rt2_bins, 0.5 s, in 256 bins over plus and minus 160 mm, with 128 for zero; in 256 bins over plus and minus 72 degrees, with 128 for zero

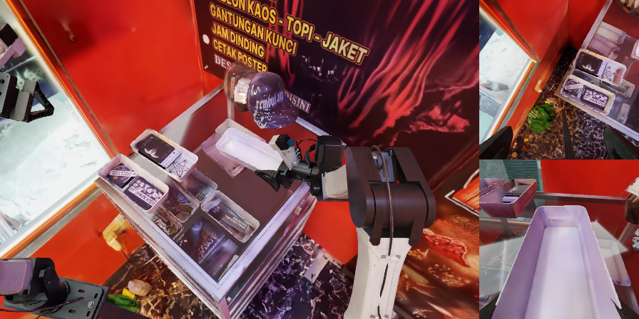R 431 -92 247, 30 90 -32, 95 -32 -1, 84. L 271 352 546, 48 -1 -88, -2 -100 1, 92. Camera -22 -103 928, 55 10 -83, 19 -98 0

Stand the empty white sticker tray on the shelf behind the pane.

0 123 122 146 128 129 129 54 128 128 128 128 128 128 1
